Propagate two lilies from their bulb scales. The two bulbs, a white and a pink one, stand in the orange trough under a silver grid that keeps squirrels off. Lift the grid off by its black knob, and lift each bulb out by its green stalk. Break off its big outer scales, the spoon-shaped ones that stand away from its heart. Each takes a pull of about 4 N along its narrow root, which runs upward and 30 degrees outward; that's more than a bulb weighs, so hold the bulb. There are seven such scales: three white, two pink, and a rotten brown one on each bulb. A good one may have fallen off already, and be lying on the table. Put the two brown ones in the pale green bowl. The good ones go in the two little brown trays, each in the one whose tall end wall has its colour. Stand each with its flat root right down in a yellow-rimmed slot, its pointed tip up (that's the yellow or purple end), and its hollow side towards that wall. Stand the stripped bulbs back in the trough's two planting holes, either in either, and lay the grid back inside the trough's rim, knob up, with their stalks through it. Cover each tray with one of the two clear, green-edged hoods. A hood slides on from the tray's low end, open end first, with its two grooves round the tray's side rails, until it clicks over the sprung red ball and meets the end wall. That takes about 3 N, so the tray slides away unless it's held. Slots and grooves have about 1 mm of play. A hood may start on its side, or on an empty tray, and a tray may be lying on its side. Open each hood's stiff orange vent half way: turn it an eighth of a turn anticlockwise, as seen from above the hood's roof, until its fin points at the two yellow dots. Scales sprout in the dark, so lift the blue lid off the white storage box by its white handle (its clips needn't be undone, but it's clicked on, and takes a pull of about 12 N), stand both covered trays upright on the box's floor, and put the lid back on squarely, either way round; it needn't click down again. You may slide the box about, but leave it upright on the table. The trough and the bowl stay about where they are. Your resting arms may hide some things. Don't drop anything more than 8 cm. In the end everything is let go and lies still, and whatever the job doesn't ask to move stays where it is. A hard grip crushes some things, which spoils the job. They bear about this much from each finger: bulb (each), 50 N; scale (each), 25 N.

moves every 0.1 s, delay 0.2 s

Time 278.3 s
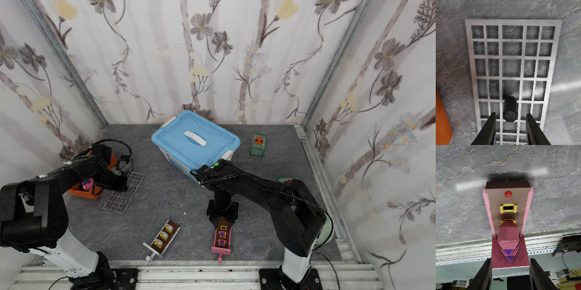C550 R507681301505592461599490489041 L396695345504599514597499476034

L501511502499501499492
L501508502499501499492
L501507502499501499495
L501506502
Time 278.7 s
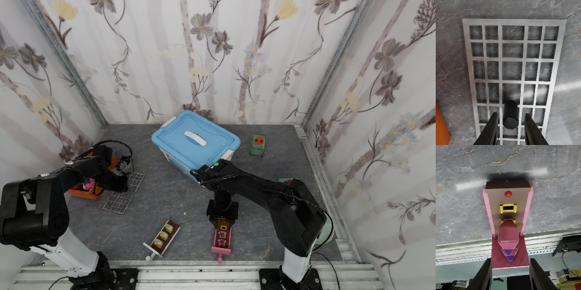C550 R507681301505592461599490489041 L396696345504599513597499476028

L501506502
L501504503
L501502503501501500492
L501500503501500500492
